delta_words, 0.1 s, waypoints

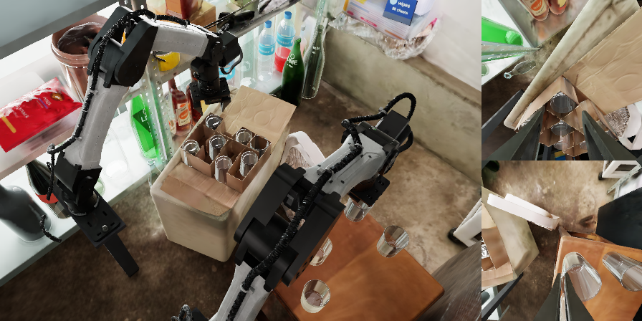R 251 749 421, 15 97 20, 72 3 -69, 6. L -81 855 751, 1 100 2, 97 -1 23, 56. Camera 960, 0 83 56, 100 0 0

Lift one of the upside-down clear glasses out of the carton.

R right 10 down 2 near 5 tipaway 2 cw 2 tipright 3 close 6 L left 1 down 14 near 7 tipnear 2 tipleft 1 open 1
